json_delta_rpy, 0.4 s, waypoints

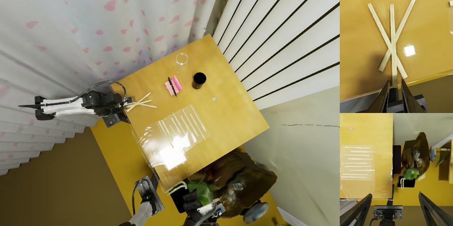R 278 -357 306, 48 0 -88, 1 -100 1, 92. L 135 265 48, 38 -12 -92, -27 -96 2, 22. Camera 295 -54 1004, 8 14 -99, 87 -49 0

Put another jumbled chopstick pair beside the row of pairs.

{"right": {"position": {"x": 0.1, "y": 0.0, "z": 0.1}}, "left": {"position": {"x": -4.9, "y": 5.1, "z": -10.2}, "rotation": {"roll": 0.8, "pitch": 1.3, "yaw": 1.0}}}
